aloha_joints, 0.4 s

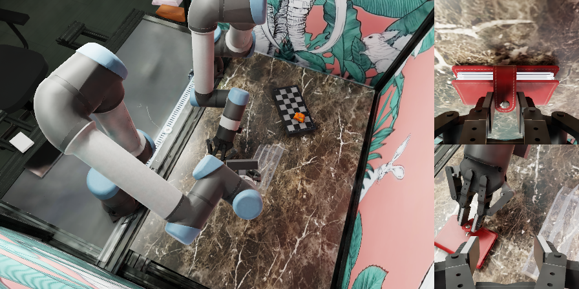R joints -244 -89 116 -91 -58 -131, 379 -138 183, -31 56 -77, 88 48 0, 49. L joints -188 -60 138 -211 -105 -164, 272 -84 45, 2 -71 -71, 100 3 0, 20. Camera 488 -523 1135, -20 42 -89, 90 44 0
[-3.279, -1.042, 2.414, -3.690, -1.834, -2.863, 0.24, -4.262, -1.560, 2.024, -1.597, -1.005, -2.283, 0.58]

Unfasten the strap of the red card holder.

[-3.275, -1.033, 2.415, -3.700, -1.839, -2.864, 0.06, -4.262, -1.560, 2.024, -1.597, -1.005, -2.283, 0.58]
